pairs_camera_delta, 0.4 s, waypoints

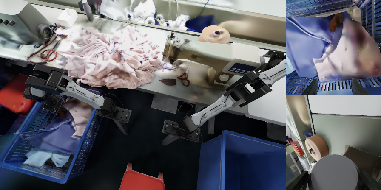R 648 -167 762, 7 -27 96, -22 93 28, 84. L -589 80 956, -18 38 91, 40 -81 42, 54. Camera 833, 0 -42 -91

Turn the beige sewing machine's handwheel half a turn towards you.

R: position x=-5 y=-1 z=+10 rotation rx=+20.9 ry=+4.2 rz=-2.9 grip=-10 | L: position x=+0 y=+0 z=+0 rotation rx=-0.1 ry=+0.0 rz=+0.0 grip=+1
